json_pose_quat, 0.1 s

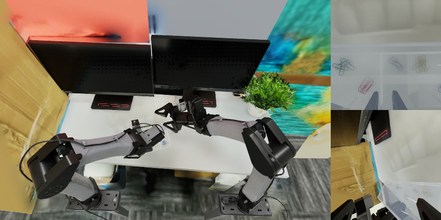R 337 42 136, 26 86 -44, -17 -40 -90, 92. L 229 142 60, 43 14 -89, 28 -96 -2, 21. Camera -100 22 838, 57 1 -82, 3 -100 1
{"right": {"position": [0.337, 0.042, 0.136], "rotation": [0.527, -0.835, 0.142, -0.067], "gripper": 0.092}, "left": {"position": [0.229, 0.142, 0.060], "rotation": [0.041, -0.963, -0.137, -0.227], "gripper": 0.021}}

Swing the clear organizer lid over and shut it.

{"right": {"position": [0.325, 0.040, 0.137], "rotation": [0.533, -0.831, 0.138, -0.078]}, "left": {"position": [0.206, 0.145, 0.102], "rotation": [0.042, -0.962, -0.142, -0.231], "gripper": 0.030}}
